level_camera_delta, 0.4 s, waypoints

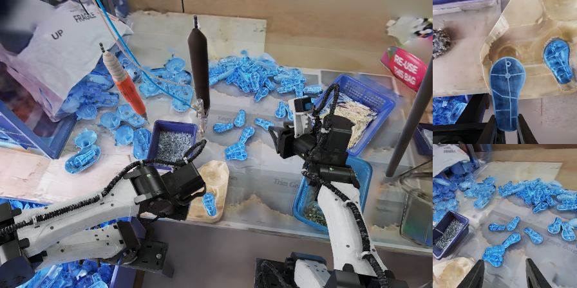R 158 634 404, -44 42 79, 90 19 40, 45. L -124 755 223, 4 99 16, 97 0 -22, 22. Camera 851, -1 87 49, 100 2 0

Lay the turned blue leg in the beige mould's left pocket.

R503495501501501501501 L501497509507502499493
